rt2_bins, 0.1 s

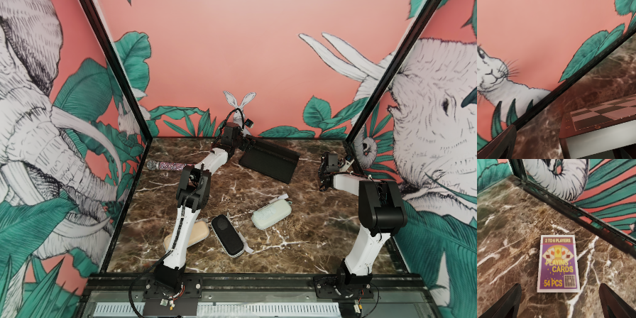R 448 -405 69, 48 -65 -59, -79 -61 2, 77. L 644 32 127, 77 -48 -42, -60 -77 -22, 92. Camera -129 87 894, 63 -2 -78, 0 -100 2

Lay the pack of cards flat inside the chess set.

0 130 126 121 128 128 128 45 128 128 128 128 128 128 1
